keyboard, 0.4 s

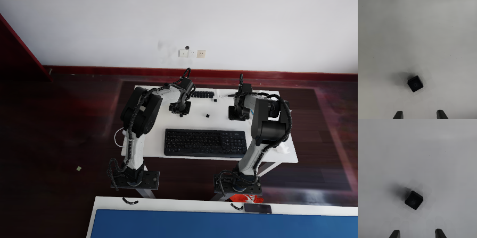R 303 904 531, 0 98 22, 100 2 -8, 32. L 19 889 559, 11 97 22, 97 -5 -23, 31. Camera 952, 1 87 50, 100 -1 0

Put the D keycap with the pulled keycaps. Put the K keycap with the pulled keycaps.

R> x3 L> x1
